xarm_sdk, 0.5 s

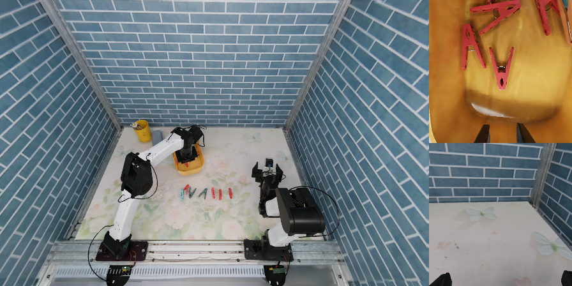R 359 -341 128, 97 -22 -13, -20 -97 11, 92. L 411 72 84, 17 9 -98, 37 -93 -2, 24. Camera -127 -67 879, 64 -1 -77, 0 -100 1
right.set_servo_cartesian([358.8, -341.5, 128.3, 140.2, -80.1, 27.6])
right.set_gripper_position(850)
left.set_servo_cartesian([411.2, 71.8, 83.6, -178.8, -10.7, 21.4])
left.set_gripper_position(222)

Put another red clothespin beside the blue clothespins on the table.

right.set_servo_cartesian([358.8, -341.6, 128.3, 140.4, -80.1, 27.4])
left.set_servo_cartesian([414.8, 70.6, 86.7, -179.5, -11.3, 21.6])
left.set_gripper_position(228)
